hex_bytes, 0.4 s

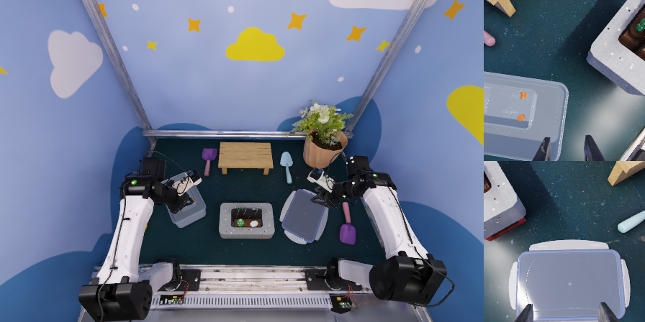R 305 676 382, -48 82 30, 52 0 86, 47. L -182 660 349, 40 86 33, 62 1 -78, 24. Camera 880, 2 78 63, 100 -2 0

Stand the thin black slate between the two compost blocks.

8008008008008008007E172E72279A86C836734BEA
